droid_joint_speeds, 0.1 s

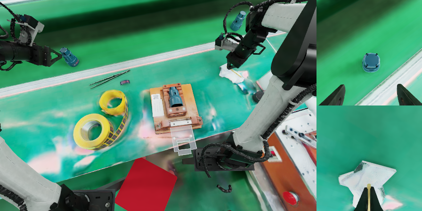R joints -14 121 89 -58 -2 -58, 348 -443 32, 3 3 -100, 47 -88 -1, 4. L joints 26 130 110 -40 30 40, 557 277 110, 53 -40 -75, -61 -80 0, 75. Camera 51 -18 559, 36 -11 -93, -28 -96 1

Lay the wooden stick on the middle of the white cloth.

[0.00, 0.01, -0.03, 0.05, 0.00, 0.00, 1.00, -0.13, 0.36, 0.23, 0.21, -0.07, -0.12, 0.20]
